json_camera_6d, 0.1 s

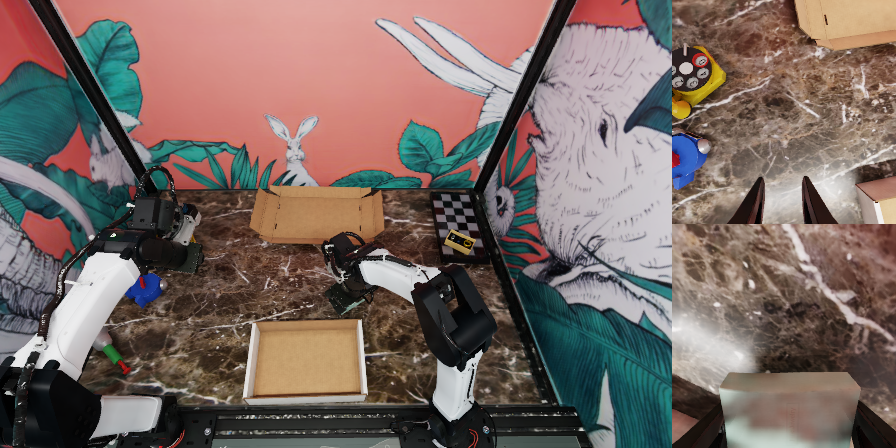R 35 202 920, -8 51 86, 82 -45 34, 79. L -334 82 808, 7 17 98, 99 13 -10, 29. Camera 870, 0 -64 -77
{"right": {"position": [0.035, 0.202, 0.920], "rotation": [-0.563, -0.734, 0.380, 0.822, -0.454, 0.343], "gripper": 0.079}, "left": {"position": [-0.334, 0.082, 0.808], "rotation": [0.146, -0.976, 0.163, 0.986, 0.131, -0.099], "gripper": 0.029}}

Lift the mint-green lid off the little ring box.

{"right": {"position": [0.032, 0.215, 0.930], "rotation": [-0.568, -0.730, 0.381, 0.817, -0.445, 0.366], "gripper": 0.068}, "left": {"position": [-0.334, 0.082, 0.808], "rotation": [0.146, -0.976, 0.162, 0.986, 0.131, -0.099], "gripper": 0.030}}
